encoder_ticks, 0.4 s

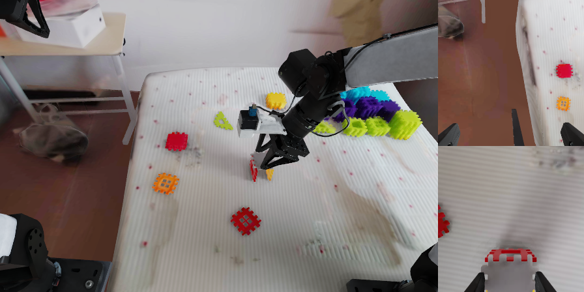R joints 29 103 65 -43 -27 -68, 267 -74 65, -8 47 -88, 99 16 -1, 47. L joints 13 77 99 -84 7 12, 276 350 321, 47 -2 -88, -3 -100 1, 94. Camera -99 22 501, 67 1 -75, 5 -100 3
2380,3221,2791,1564,1745,1274,47,2191,2925,3173,1087,2129,2184,94

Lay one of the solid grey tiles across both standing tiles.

2379,3224,2794,1561,1744,1268,87,2191,2925,3173,1087,2129,2184,95
